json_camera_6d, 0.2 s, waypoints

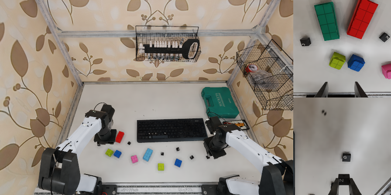R 332 294 841, 1 63 78, 32 74 -60, 14. L -200 239 839, 1 64 77, 100 0 -1, 36. Camera 905, -1 -63 -78
{"right": {"position": [0.332, 0.294, 0.841], "rotation": [0.949, -0.249, 0.194, 0.315, 0.736, -0.599], "gripper": 0.014}, "left": {"position": [-0.200, 0.239, 0.839], "rotation": [0.008, -0.766, 0.643, 1.000, 0.002, -0.011], "gripper": 0.036}}

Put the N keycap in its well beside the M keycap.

{"right": {"position": [0.302, 0.275, 0.845], "rotation": [0.878, -0.398, 0.265, 0.477, 0.692, -0.542], "gripper": 0.000}, "left": {"position": [-0.200, 0.239, 0.839], "rotation": [0.008, -0.767, 0.642, 1.000, 0.002, -0.011], "gripper": 0.036}}
